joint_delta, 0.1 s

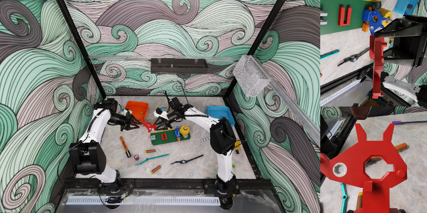R joints 34 119 95 -39 -63 -44, 301 78 177, -31 86 -41, 94 23 -23, 43. L joints 4 89 79 -80 56 -20, 273 179 237, 5 -83 -56, 36 -50 79, 28. Camera -135 54 887, 65 0 -76, 1 -100 1

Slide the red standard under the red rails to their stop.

R500500500500500500457 L461477458595483423499
